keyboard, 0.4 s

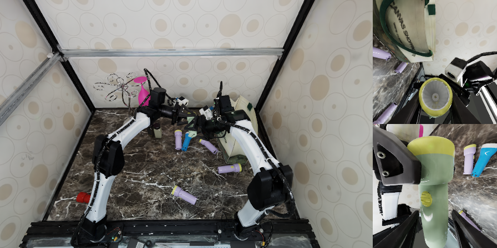R 28 610 467, -80 58 17, 59 81 -1, 62. L 31 605 542, 97 12 -22, 12 -99 0, 44. Camera 878, 1 77 64, 100 -1 0

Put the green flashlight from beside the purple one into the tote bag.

R> d1 w1 x1 L> x15
